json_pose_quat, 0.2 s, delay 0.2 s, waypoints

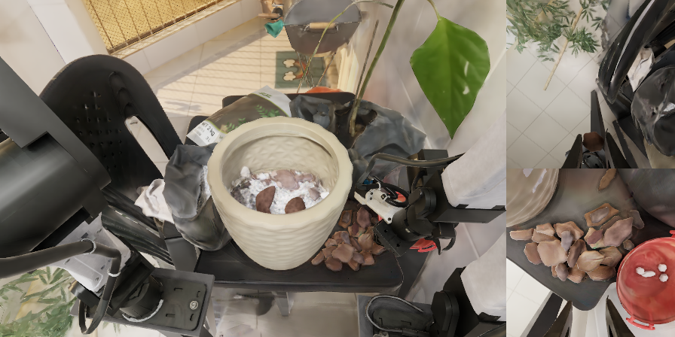R 214 -188 107, 26 18 -95, 72 -69 6, 30. L 112 446 356, 15 22 -96, 83 -55 0, 19. Camera -112 -13 707, 61 16 -77, 16 -98 -8
{"right": {"position": [0.214, -0.188, 0.107], "rotation": [0.034, -0.906, -0.390, -0.158], "gripper": 0.030}, "left": {"position": [0.112, 0.446, 0.356], "rotation": [0.062, -0.873, -0.468, -0.121], "gripper": 0.019}}

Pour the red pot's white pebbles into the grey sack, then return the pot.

{"right": {"position": [0.217, -0.231, 0.117], "rotation": [-0.106, -0.844, -0.511, -0.128]}, "left": {"position": [0.112, 0.445, 0.356], "rotation": [0.063, -0.872, -0.470, -0.123], "gripper": 0.000}}
